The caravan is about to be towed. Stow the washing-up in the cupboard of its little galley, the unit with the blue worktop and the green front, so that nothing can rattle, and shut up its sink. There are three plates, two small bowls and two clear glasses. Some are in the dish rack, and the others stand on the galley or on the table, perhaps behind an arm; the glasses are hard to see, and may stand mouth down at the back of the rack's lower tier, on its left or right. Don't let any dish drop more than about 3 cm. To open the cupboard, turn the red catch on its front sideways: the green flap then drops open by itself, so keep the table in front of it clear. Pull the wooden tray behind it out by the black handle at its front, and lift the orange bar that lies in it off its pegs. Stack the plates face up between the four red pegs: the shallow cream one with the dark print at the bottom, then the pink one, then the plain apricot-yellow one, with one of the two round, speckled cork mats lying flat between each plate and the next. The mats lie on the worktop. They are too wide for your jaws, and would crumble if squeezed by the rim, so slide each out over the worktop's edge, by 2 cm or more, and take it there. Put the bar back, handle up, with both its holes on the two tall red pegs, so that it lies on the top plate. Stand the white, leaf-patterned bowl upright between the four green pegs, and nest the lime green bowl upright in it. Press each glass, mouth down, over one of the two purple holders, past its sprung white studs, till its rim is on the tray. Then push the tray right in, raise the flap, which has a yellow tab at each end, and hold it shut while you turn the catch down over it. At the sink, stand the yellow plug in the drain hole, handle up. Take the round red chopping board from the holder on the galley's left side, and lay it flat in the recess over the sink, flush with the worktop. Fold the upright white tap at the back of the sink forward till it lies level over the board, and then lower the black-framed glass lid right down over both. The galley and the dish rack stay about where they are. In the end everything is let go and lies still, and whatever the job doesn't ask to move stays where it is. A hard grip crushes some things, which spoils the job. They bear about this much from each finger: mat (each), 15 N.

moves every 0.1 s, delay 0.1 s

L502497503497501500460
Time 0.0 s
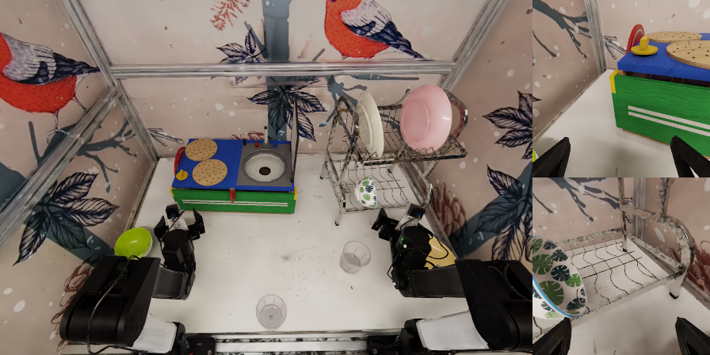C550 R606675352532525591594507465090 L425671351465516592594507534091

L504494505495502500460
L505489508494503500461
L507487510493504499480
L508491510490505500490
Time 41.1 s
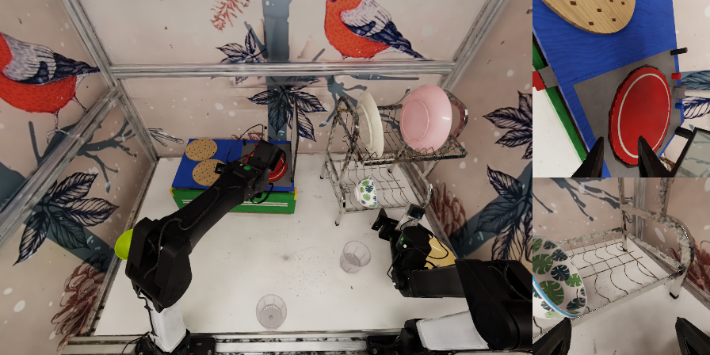C550 R606675352532525591594507465090 L487653373488572568529437572029

L497496499
L497498501
L498500501
hold
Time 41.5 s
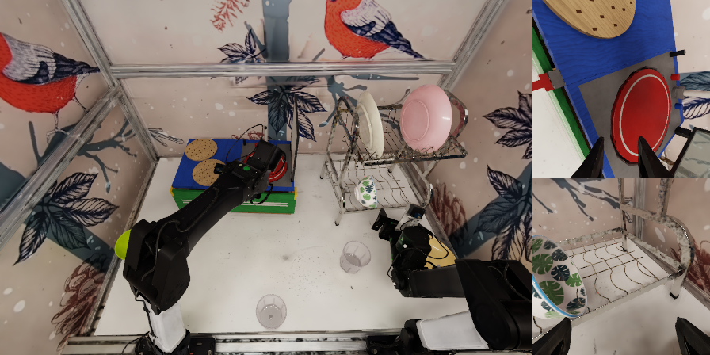C550 R606675352532525591594507465090 L486652373486572568530437572029

hold
hold
hold
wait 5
L502494506503507503516
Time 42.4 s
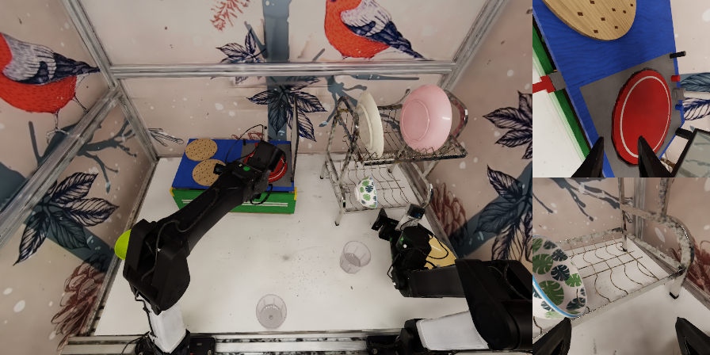C550 R606675352532525591594507465090 L486652373486572568530437572029

L502488510505513506516
L502481514508519509509
L502474516510523510500
L501469518510525511500
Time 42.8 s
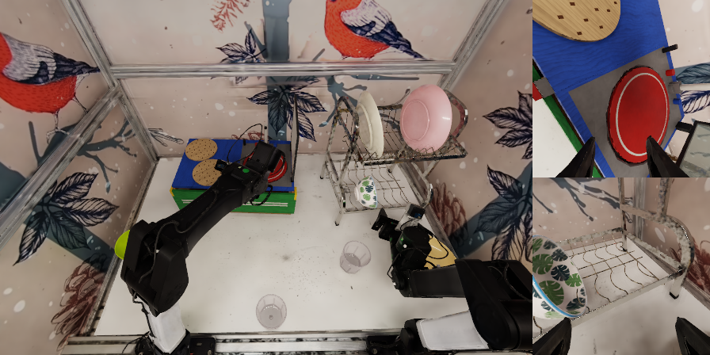C550 R606675352532525591594507465090 L486651374488568572541437566045

L500467520511526511500
L501467521511527512500
L501467520511528512500
L501466521511529511500
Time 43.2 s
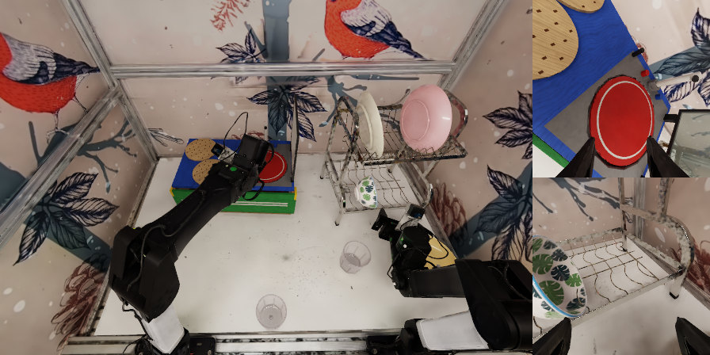C550 R606675352532525591594507465090 L483642380498560580563439548045

L500464522512529511500
L502463524513530510500
L505460526515531509500
L509457528517531507500
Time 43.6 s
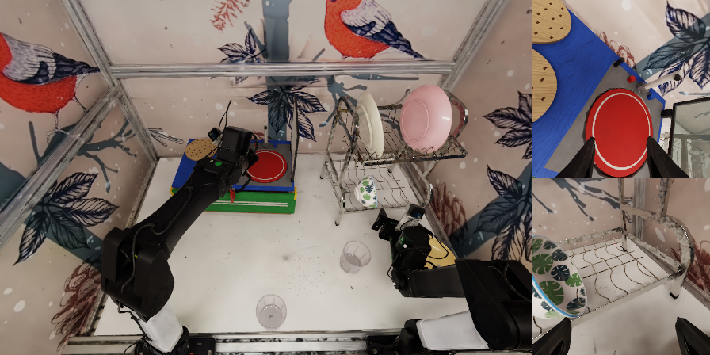C550 R606675352532525591594507465090 L479638385508556582577444531045

L512458531518531506500
L516467533519531506500
L519477535519531507500
L521487535519530507500
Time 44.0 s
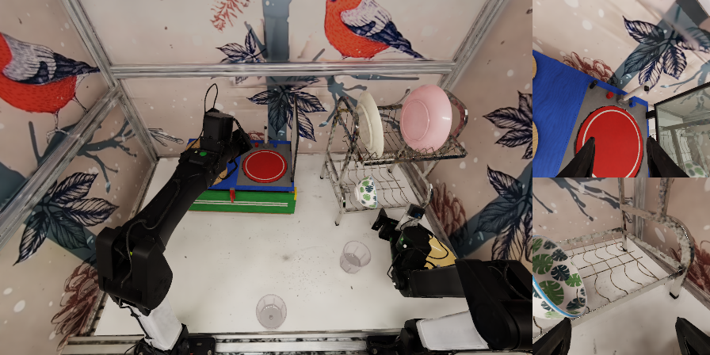C550 R606675352532525591594507465090 L479629393525546585585447504046

L523487535520530507500
L524486534523529507500
L524485532525528507500
L525488530527527507500
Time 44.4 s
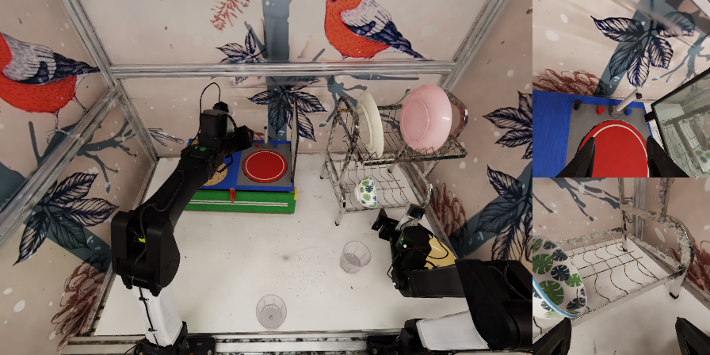C550 R606675352532525591594507465090 L482632404542538582586456476046

L525491528528526507500
L526495526529524507500
L526497523530523507500
L525496519530522507500
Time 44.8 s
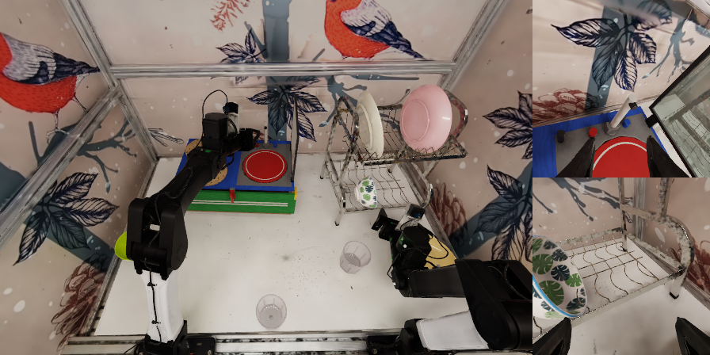C550 R606675352532525591594507465090 L488637411556528578582468453046

L522494515528519506500
L518490512526517505500
L513484509522513503500
L511484508520512502500
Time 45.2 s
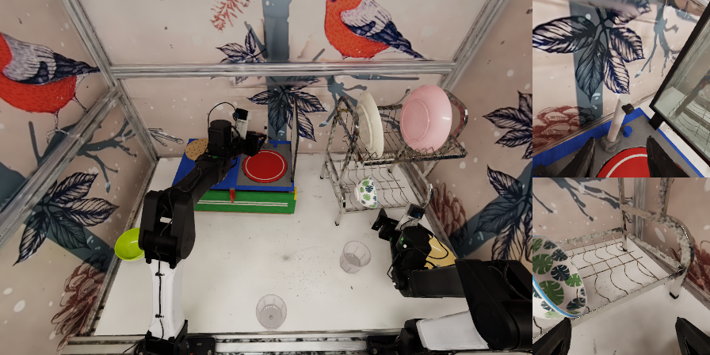C550 R606675352532525591594507465090 L493642415564520574577480439046

L510487507518510502500
L509491507516510502500
L509495506515509502500
L509496506514509502500
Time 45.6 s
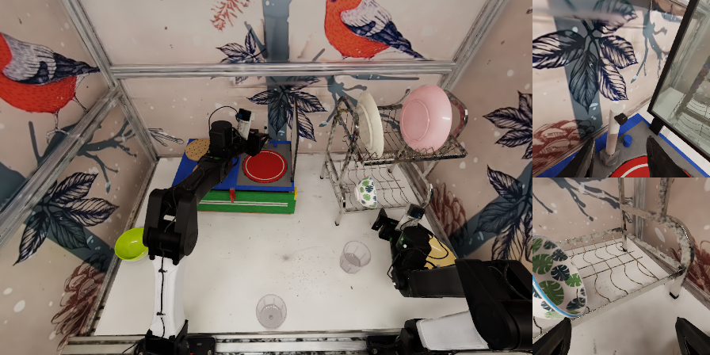C550 R606675352532525591594507465090 L495641416568514572573489433046

L508496506514509502500
L508494505513509502500
L506493504512508501500
L505491503510506500500
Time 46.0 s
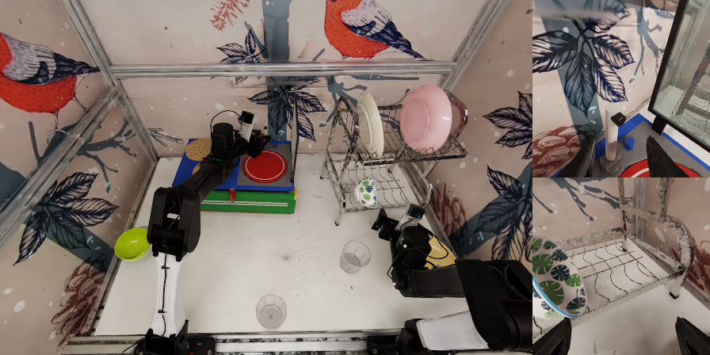C550 R606675352532525591594507465090 L497643417570512570571494430046

L503490503509505500500
L503491502508505500500
L503492502507505500500
L503492502507505499500
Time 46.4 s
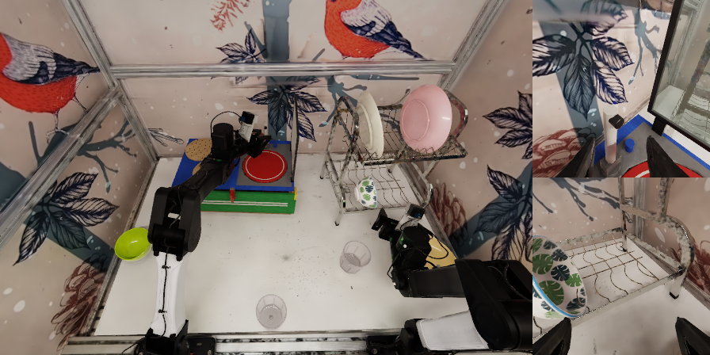C550 R606675352532525591594507465090 L497643417571510569570496429046

L502494502506504499500
L500497501503503500500
L500498500
hold
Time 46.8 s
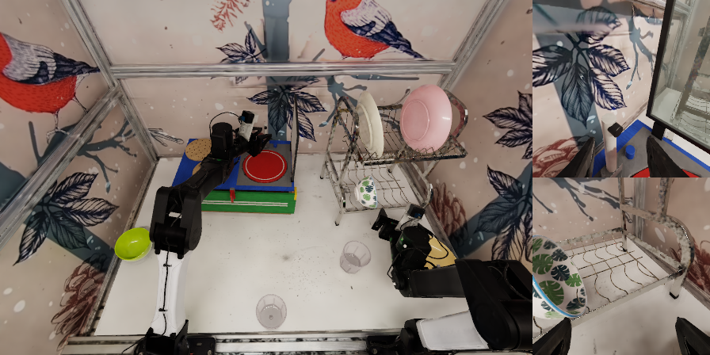C550 R606675352532525591594507465090 L498641418574506567567499426046

hold
hold
hold
L507501508
L515502515500499500500
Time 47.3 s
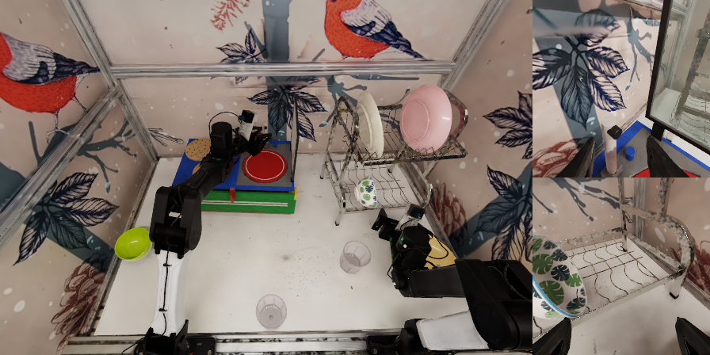C550 R606675352532525591594507465090 L498640418574506566567500425046

L520504521
L523511521497498500500
L521515510494498501500
L517515500493498502500
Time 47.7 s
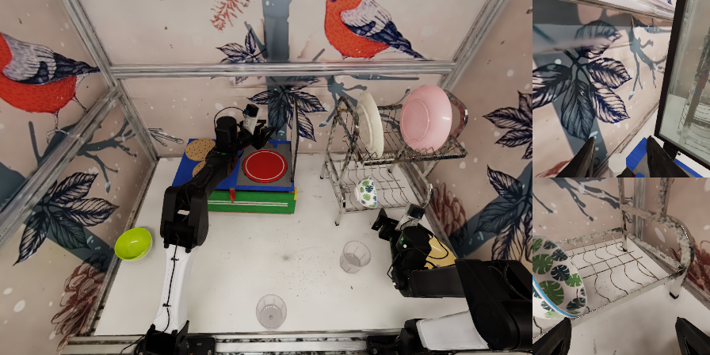C550 R606675352532525591594507465090 L503638424575502566566503425046

L508513488492497503500
L502510481493497504500
L498508474492497506500
L498493471494497507500
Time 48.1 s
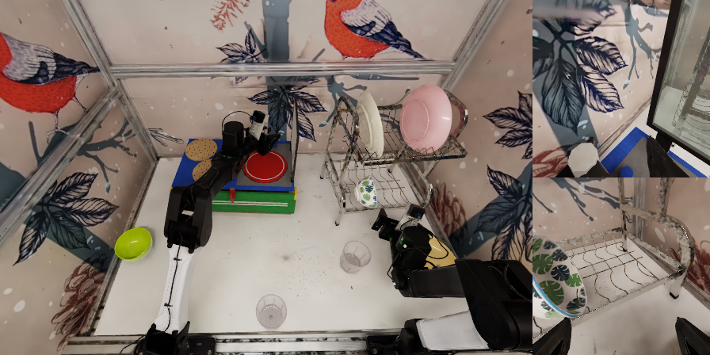C550 R606675352532525591594507465090 L505647422574510566567499426046

L501487468495499508500
L505492466494501508500
L508501466493502508500
L510509466492503508500
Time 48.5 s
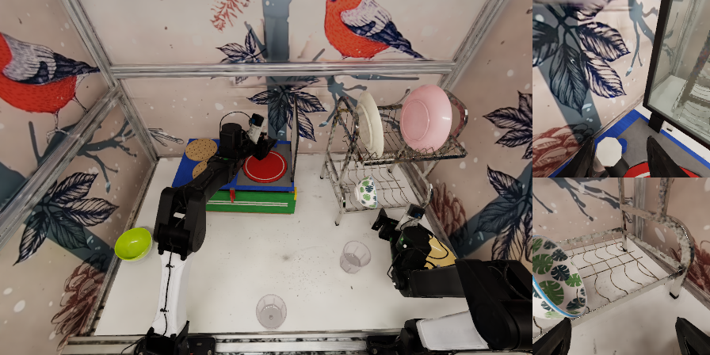C550 R606675352532525591594507465090 L502647416570519569570500429046

L510514468492503508500
L511516471492503507500
L511518474491503506500
L511515477492503504500
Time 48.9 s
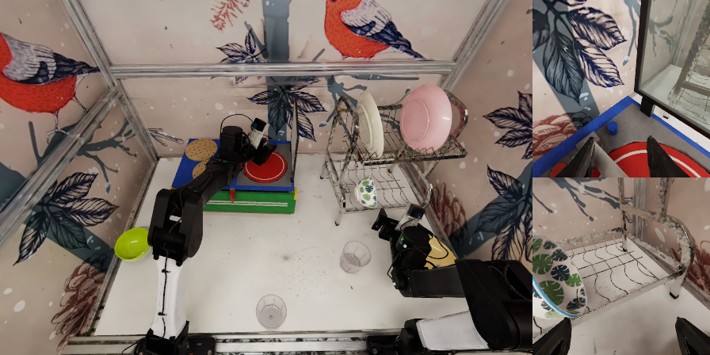C550 R606675352532525591594507465090 L502650412568526568570503429046

L510516479492503504500
L510517479491503504500
L510518479491503504500
L510519479490503504500
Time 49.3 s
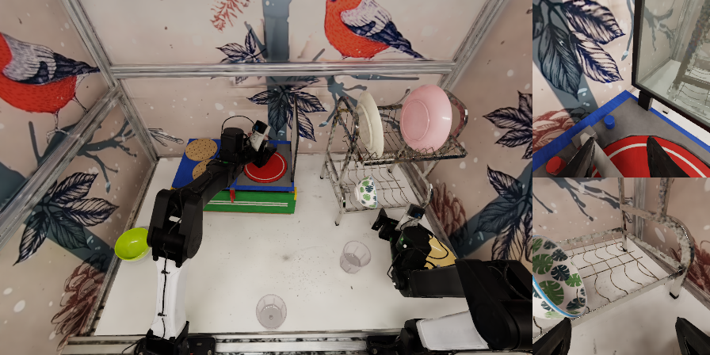C550 R606675352532525591594507465090 L502651411568528568570504428046

L510520479490502504500
L508519480491502503500
L505516483492501503500
L503514485492501502500
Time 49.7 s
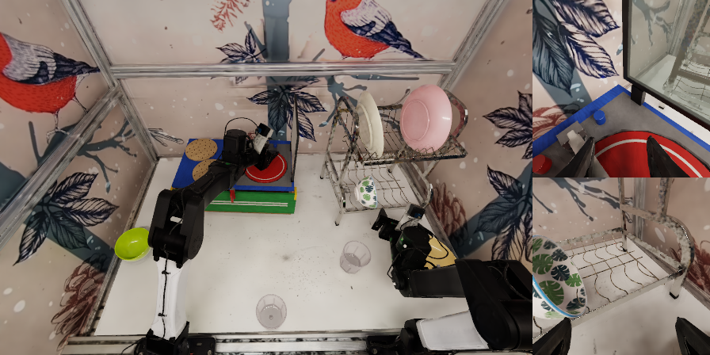C550 R606675352532525591594507465090 L504654409569531566568503427046

L502514486492501502500
L502514486492501502500
L502514486492501502500
L502514486492501502500
L502514487492500502500
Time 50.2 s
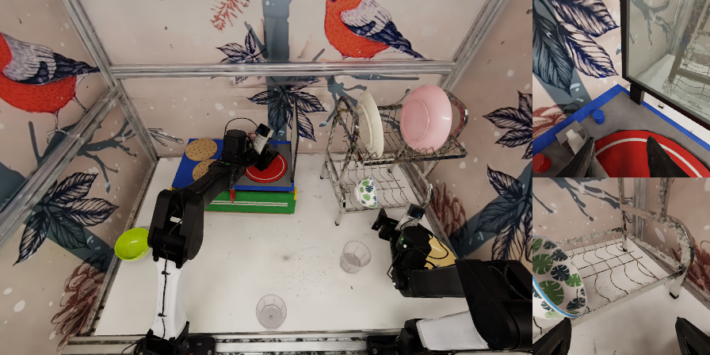C550 R606675352532525591594507465090 L504654408569531566568504427046

L502514490493500502500
L501513493494500501500
L500513496495500501500
L500513498496499501500
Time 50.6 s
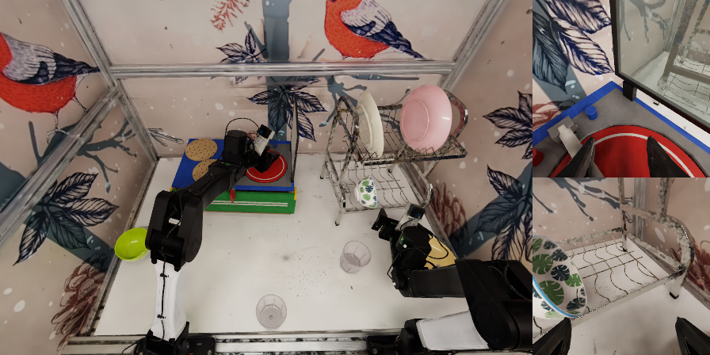C550 R606675352532525591594507465090 L505654406569534564568503426046

L499512498496499501500
L499512498496499501500
L499512498496499501500
L499512499496500501500
L499512499496500501500
L499512499496500501500
L499511499496500501500
L500511499496500501500
L500510499497500500500
L499510499497500500500
L500510499497500500500
L500511499496500501500
L499511499496500501500
L499511499496500501500
L500510499497500500500
L500510499497500500500
L499510499497500500500
L499511499496500501500
L499494490497499500488
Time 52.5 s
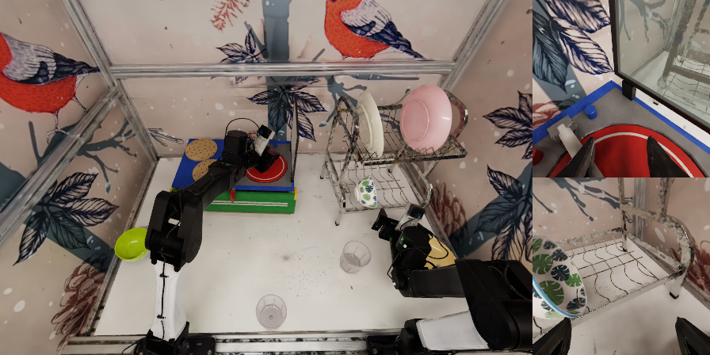C550 R606675352532525591594507465090 L505654405569534564568503426046

L498477481497499500488
L496461467499495497493
L494447461504491494500
L490434458511485491500
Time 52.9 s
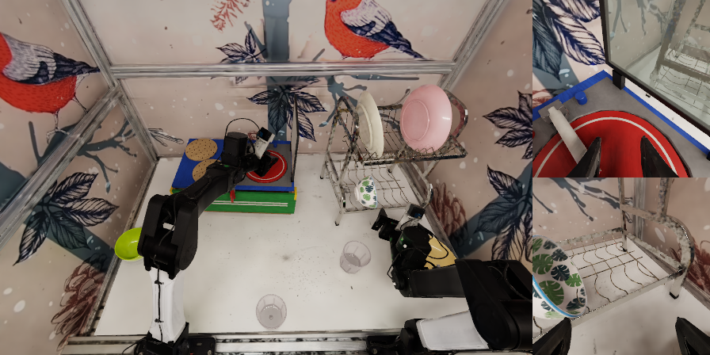C550 R606675352532525591594507465090 L504654396567541562569496428035

L491430480517487491500
L494419504524490491500
L496418521526494491500
L497426522525496491500
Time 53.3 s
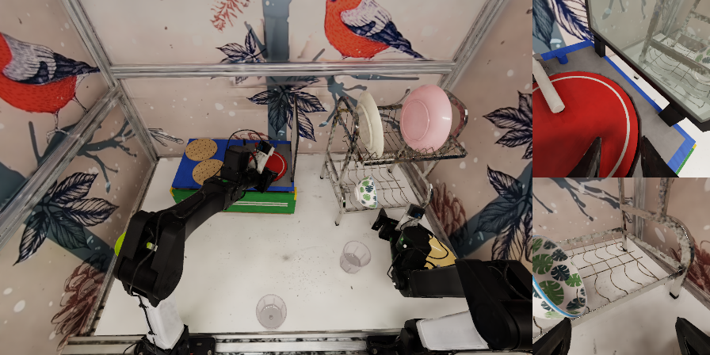C550 R606675352532525591594507465090 L503656383561548563575490435034

L497427521525497491500
L499427520525498492500
L501428519525499492500
L498420500526493490500
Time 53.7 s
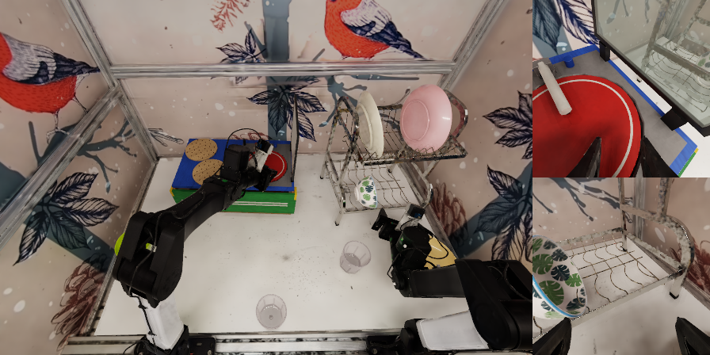C550 R606675352532525591594507465090 L502651384561544566576492436034

L497427484524489490500
L496442470519486491500
L501459468514487492500
L506473472513485493500
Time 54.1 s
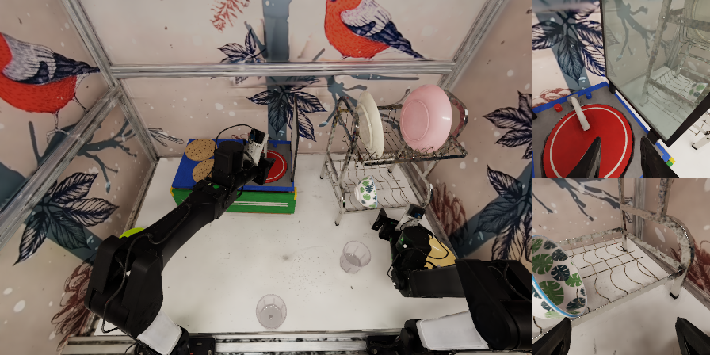C550 R606675352532525591594507465090 L500632377556528578582497442034

L507480475513482493500
L515483481514481493500
L518482489516482492500
L514483498515484492500
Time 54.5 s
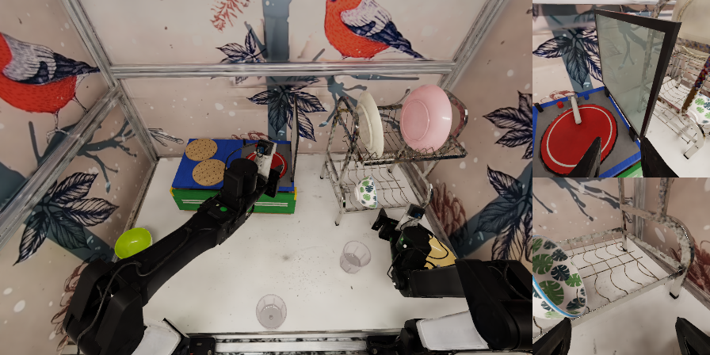C550 R606675352532525591594507465090 L507627365546519587589500454034

L511488503514486493500
L511494506511488494500
L513501506509491495500
L513503505508493496500
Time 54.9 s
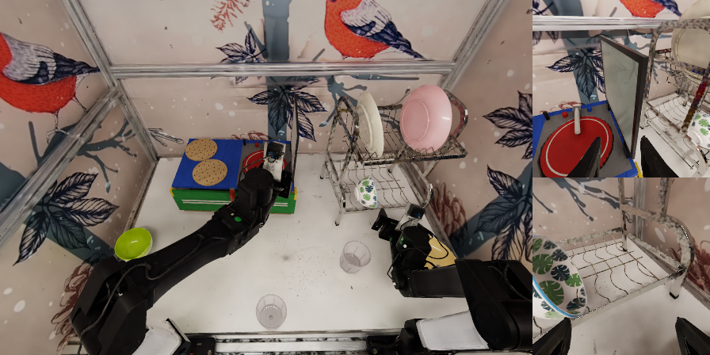C550 R606675352532525591594507465090 L510623364537509592593501462034

L512500504508494496500
L511498503508495496500
L512498503507496497500
L513498503507496497500
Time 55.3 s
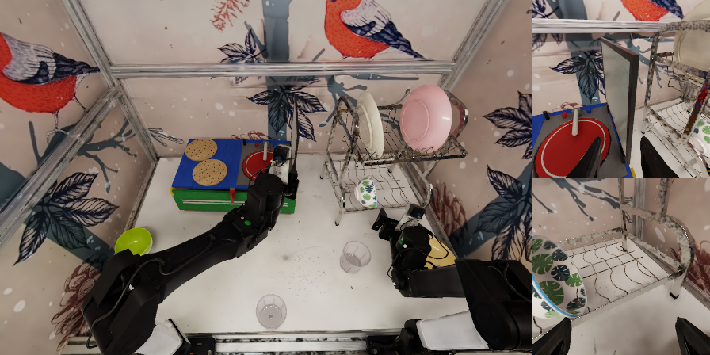C550 R606675352532525591594507465090 L513624364533506594594500467034

L512498503507497497500
L510497503507498497500
L508494504506499497500
L506495504506499497500
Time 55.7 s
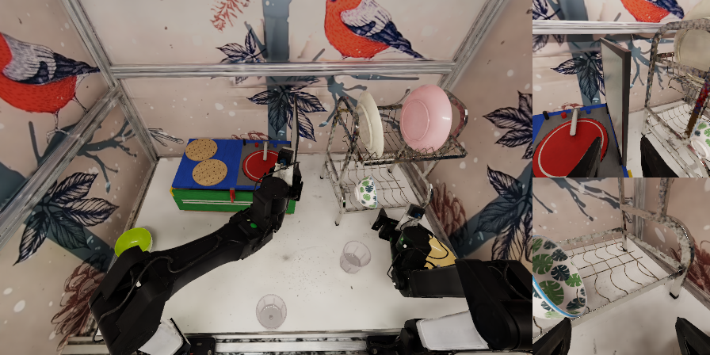C550 R606675352532525591594507465090 L515624364530504595595501470034

L507496504505500498500
L507497503505500498500
L508498503504500498500
L507497502504500498500
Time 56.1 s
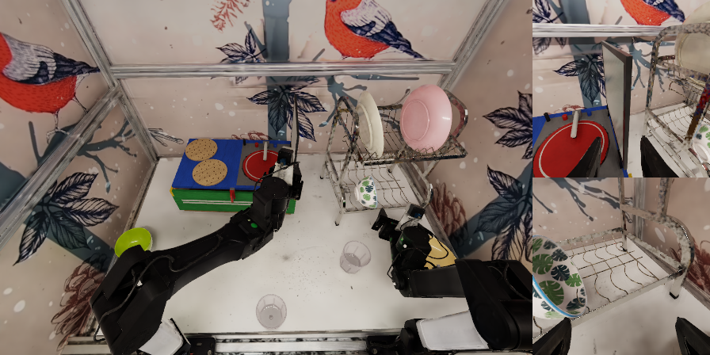C550 R606675352532525591594507465090 L515624364530503595595501470034

L505494501504500498500
L501491501504500497500
L500492500503500498500
L500496500
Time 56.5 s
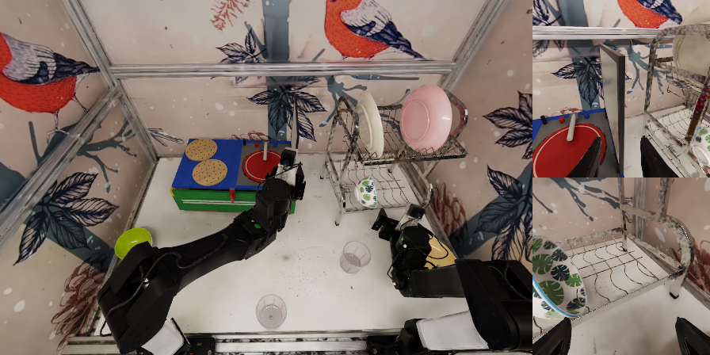C550 R606675352532525591594507465090 L516624365530499595595501470034

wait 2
L500503500
L500503500
L500503500
L500503500
L500503500
L500503500
L500503500
L502503508
L505503515
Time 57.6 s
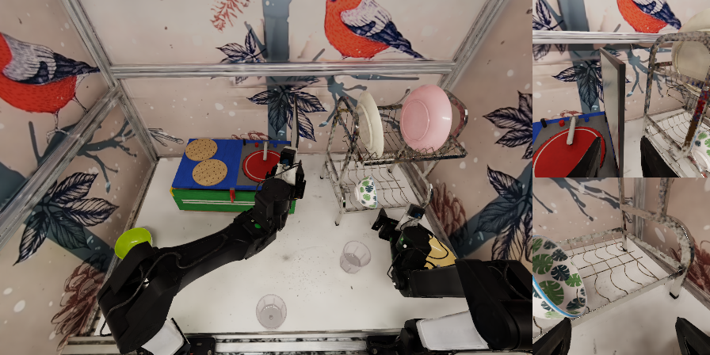C550 R606675352532525591594507465090 L517623365530498595595500470034

L505502514
L504501515
L502499514
L504499515
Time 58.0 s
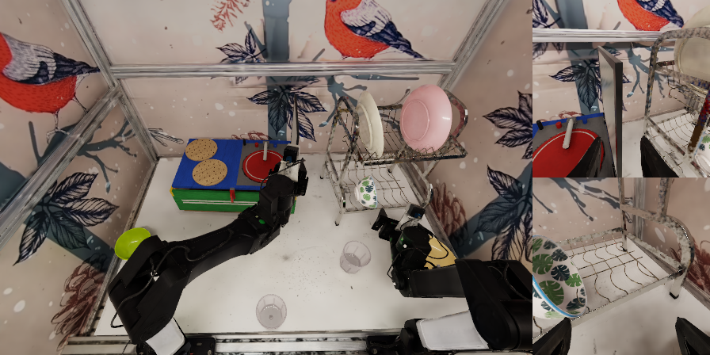C550 R606675352532525591594507465090 L518623369529498596596500471034

L504501510
L504503509
L503503508
L503502510
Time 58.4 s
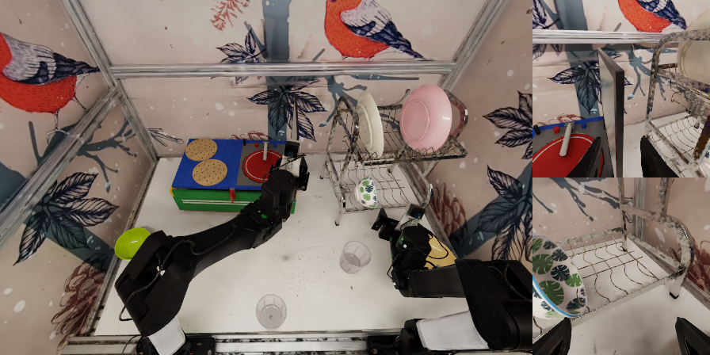C550 R606675352532525591594507465090 L519623372529498596596500471034

L503502510
L504502511
L503502508
L502502505
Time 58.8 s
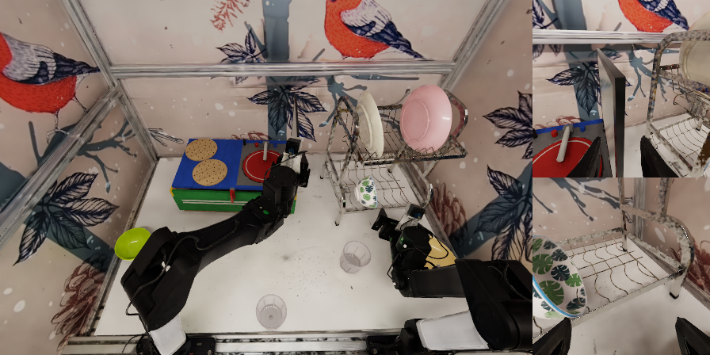C550 R606675352532525591594507465090 L520623375529497596596500471034

L501502503
L501502502
L500502502
L500502501
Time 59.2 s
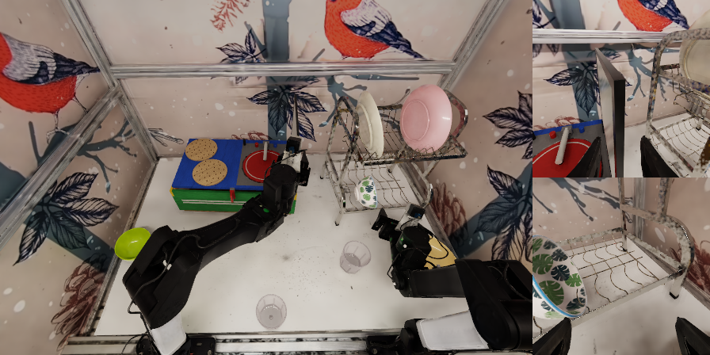C550 R606675352532525591594507465090 L520623375529498596596500471034

hold
hold
hold
L500499500500500499479
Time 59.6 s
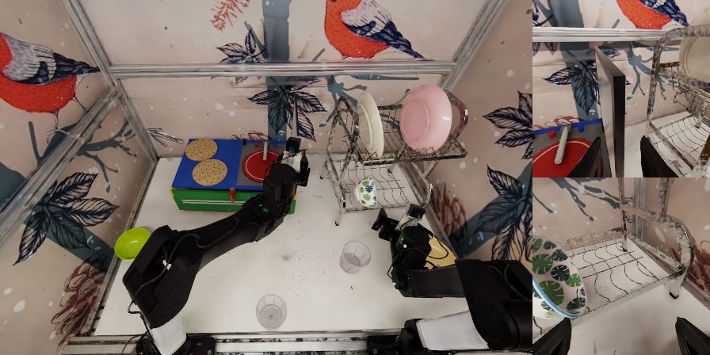C550 R606675352532525591594507465090 L520624376530499595595501470034

L500499500500500499479
L500499500500500499490
hold
hold
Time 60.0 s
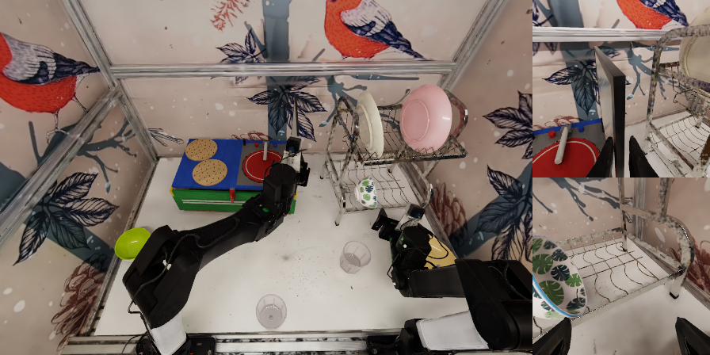C550 R606675352532525591594507465090 L520624376530499595595501470014

hold
L492500501499498492500
L484501501499496485500
L476502501499494478500
L472505499498493475500
L465507500497490473500
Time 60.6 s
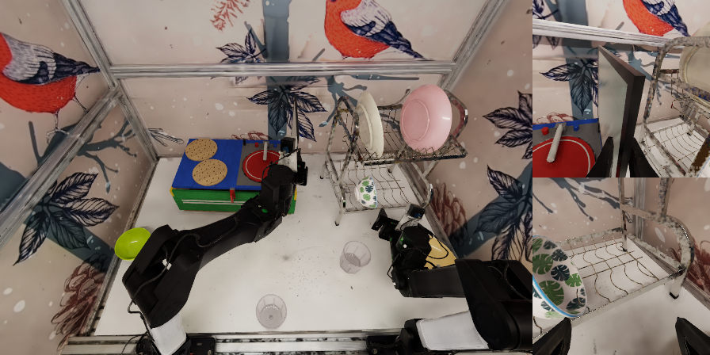C550 R606675352532525591594507465090 L520624375531496595594485469014

L458507503496488472500
L451509504495485472500
L447510506494484472500
L445514506493482472500
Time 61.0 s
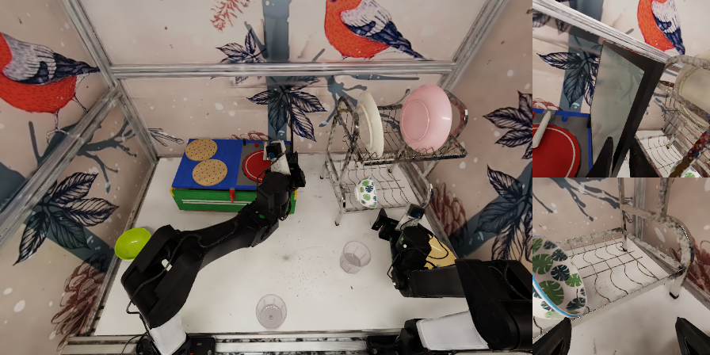C550 R606675352532525591594507465090 L517626375529492595588463470014

L445518506492481472500
L445522507491481473500
L445526507489481473500
L447530507488482474500
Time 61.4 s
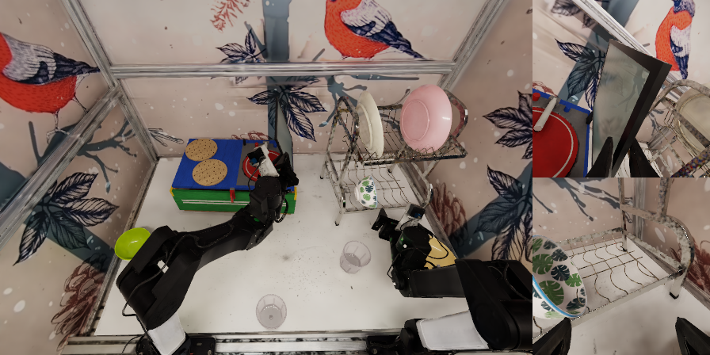C550 R606675352532525591594507465090 L510628375522490597575438477015

L448534506487482474500
L451537506487483475500
L454539504486485475500
L459540502486486476500
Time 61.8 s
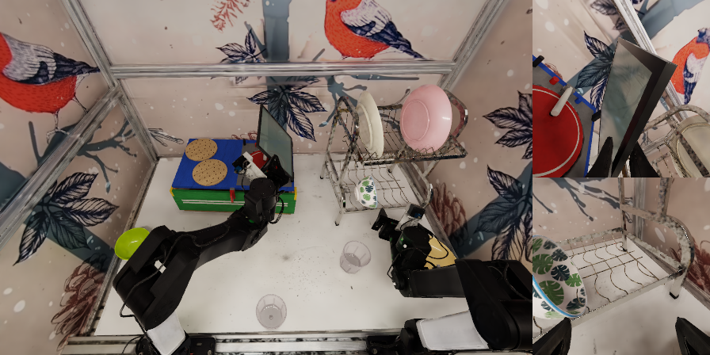C550 R606675352532525591594507465090 L502633376513494599556418488015

L464541500486488476500
L469542499486489476500
L472543498486491476500
L476543498486492478500
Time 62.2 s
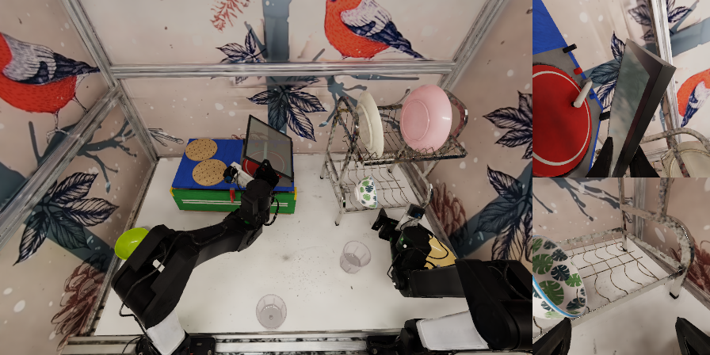C550 R606675352532525591594507465090 L496640378506502600529404500015

L479542497486493481500
L482539497488494485500
L485534496490496491500
L486534496490496493500
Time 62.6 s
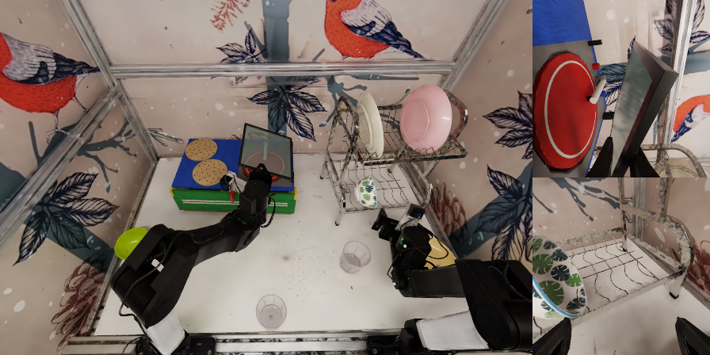C550 R606675352532525591594507465090 L494645378505507600511401507015

L488534496490497495500
L488535496490497495500
L489536496490498495500
L489538496489498495500
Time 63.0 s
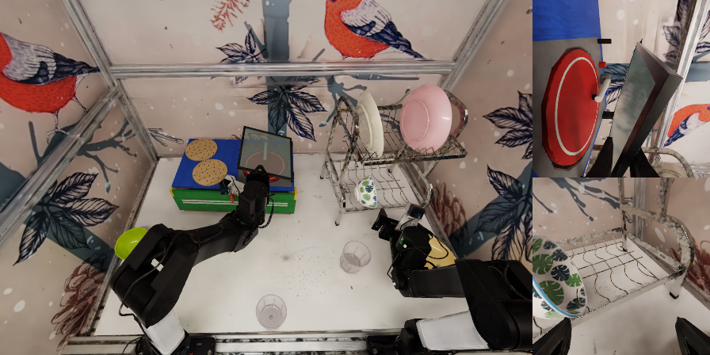C550 R606675352532525591594507465090 L493647378505509599500400509015

L490536496490498497500
L491533495491498500500
L492530495492498502500
L492528495492498504500
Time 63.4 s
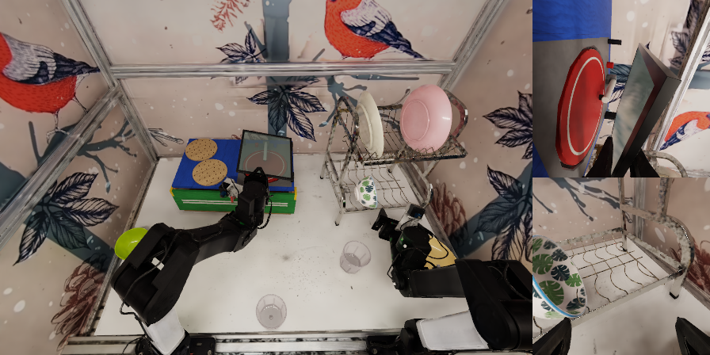C550 R606675352532525591594507465090 L493649378506512599493401512015

L492528495492499504500
L492527494493499505500
L493525495493499505500
L495518496495499504500
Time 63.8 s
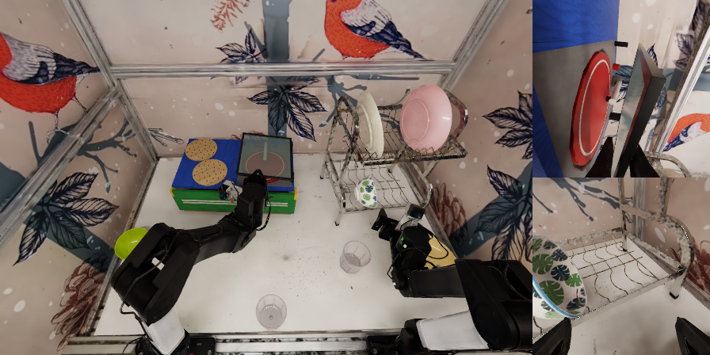C550 R606675352532525591594507465090 L492653377505515599494401515015

L498509498497499502500
L498504499
L498504499
L498504499
